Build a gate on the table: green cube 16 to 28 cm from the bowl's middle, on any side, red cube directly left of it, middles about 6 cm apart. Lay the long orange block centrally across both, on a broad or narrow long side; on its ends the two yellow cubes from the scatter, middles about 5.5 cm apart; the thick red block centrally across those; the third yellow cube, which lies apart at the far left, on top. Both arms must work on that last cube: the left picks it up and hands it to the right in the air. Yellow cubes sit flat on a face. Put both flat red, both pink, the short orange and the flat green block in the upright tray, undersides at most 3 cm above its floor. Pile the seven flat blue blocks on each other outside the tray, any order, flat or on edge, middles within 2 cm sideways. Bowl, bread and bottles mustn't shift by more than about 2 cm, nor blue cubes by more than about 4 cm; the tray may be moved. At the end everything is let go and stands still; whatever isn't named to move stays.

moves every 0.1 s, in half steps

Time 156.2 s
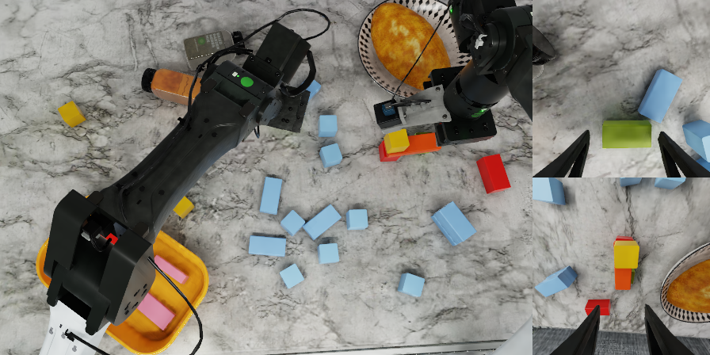C576 R564660312501600499488501599048 L502682331516592536595495470076

R504502499 L506492498
R503502498 L506490498
R502502499 L506490498
R503502498 L506492498
R503502498 L506490498
R502502499 L506490498
R502502499 L506490498
R503502498 L506490498
R502502499 L506490498
R503502498 L506490498
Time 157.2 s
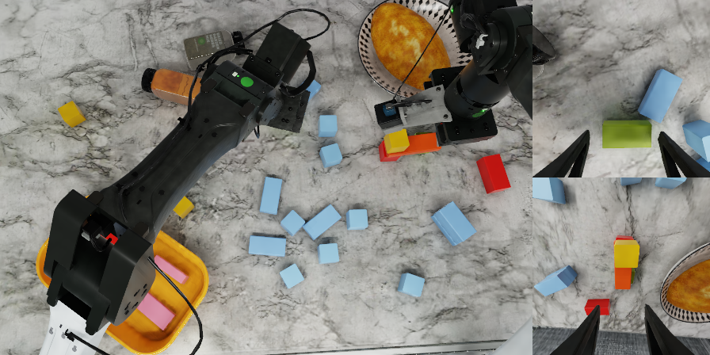C576 R564660312501600499488501599048 L502682331516592536595495470076

R503502498 L506490498
R502502499 L506492498
R502502499 L506496498
R503502498
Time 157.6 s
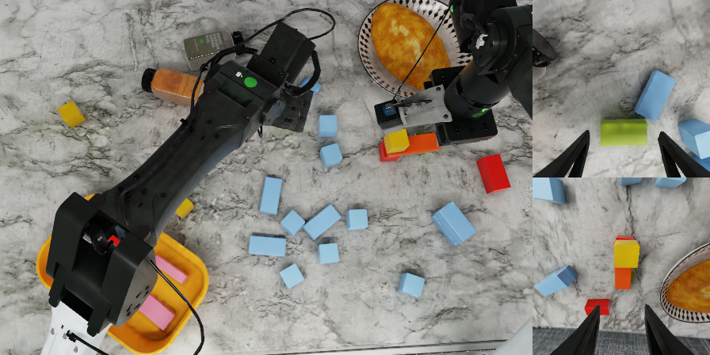C576 R564660312501600499488501599048 L503680330516591537595496470076

R503502498
hold
R502502499
R502502499
R503502498
R503502498
R502502499
R502502499
R502502499
R502502499
R503502498 L499512498498500501500
R502502499 L498524494495500503500
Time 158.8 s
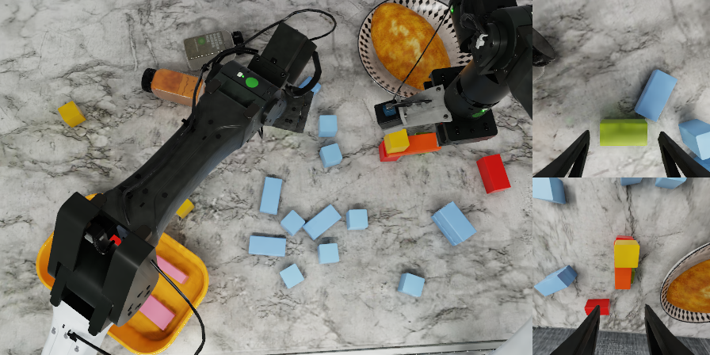C576 R564660312501600499488501599048 L503681330515592537595497470076

L497536492494500505500
R502502499 L496542491492500506500
R503502498 L496538491494500505500
R503502498 L497530492495500503500
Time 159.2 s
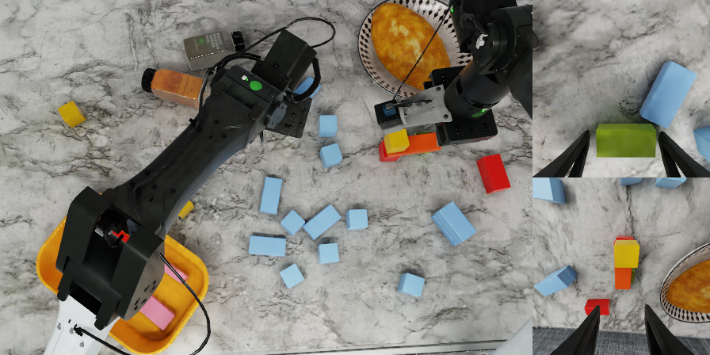C576 R564660312501600499488501599048 L502686330513593534595498470076

L498524494495502503500
L497530492495500503500
L497532492495502503500
L496534488494502505500
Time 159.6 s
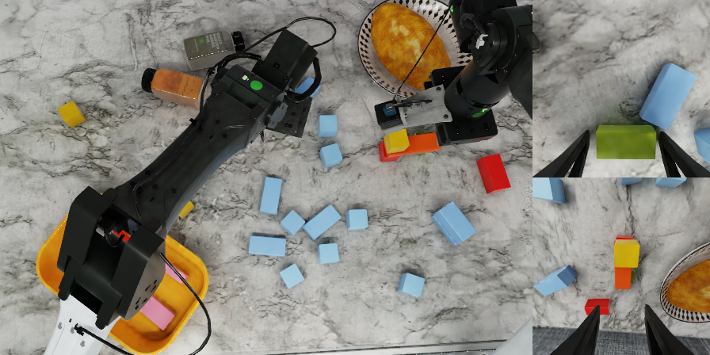C576 R564660312501600499488501599048 L502686330512593535595498470076

L496534488494502505490
L496532488494502505490
L498532487492502503494
L500532486491502501500
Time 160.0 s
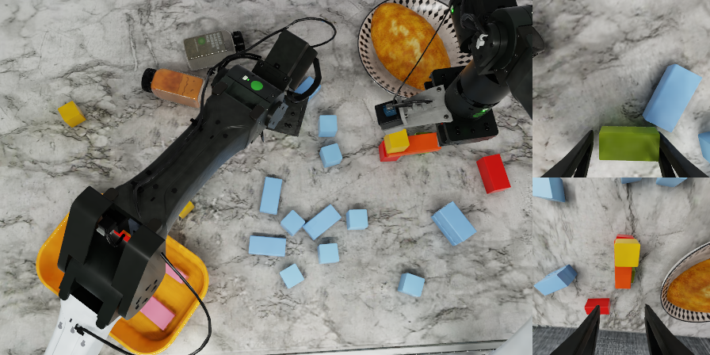C576 R564661312502600499488501599048 L501686330511593535596500471068

L501532484491502501500
L501532484491502501500
L501532484491502501460
L501532484491502501460
